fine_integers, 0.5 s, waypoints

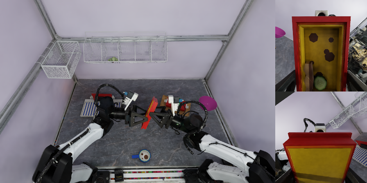R 225 -18 330, 34 91 24, 77 -12 -63, 78. L 214 16 311, -13 -99 2, -77 11 62, 85. Camera -118 63 894, 64 -2 -77, -2 -100 1
22470,-1755,33010,-13596,-3543,-10295,7760,21386,1555,31124,13755,-7730,6066,8476

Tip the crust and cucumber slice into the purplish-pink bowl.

22485,-1778,32927,-13554,-3505,-10357,6734,21386,1555,31124,13726,-7798,6139,9364
